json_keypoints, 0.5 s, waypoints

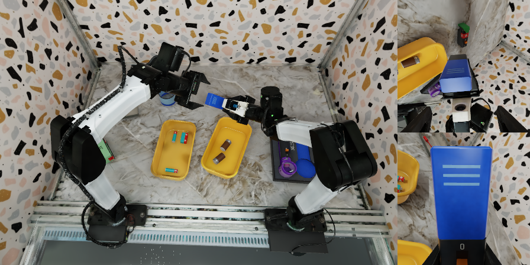R 387 -79 144, 53 77 -35, 78 -28 56, 44. L 360 13 243, 30 -66 -68, 74 -29 61, 73. Camera -136 0 842, 50 3 -87, 3 -100 -2
{"right": {"points": [323.1, -171.6, 186.3, 361.8, -70.3, 125.9, 411.7, -88.2, 161.7]}, "left": {"points": [323.4, 92.3, 325.6, 393.9, -1.0, 271.8, 325.2, 26.2, 215.2]}}

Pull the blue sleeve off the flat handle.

{"right": {"points": [326.5, -169.7, 199.2, 373.4, -67.5, 150.4, 410.3, -82.2, 180.8]}, "left": {"points": [324.8, 89.6, 326.0, 394.9, -5.0, 273.7, 326.2, 22.2, 216.2]}}
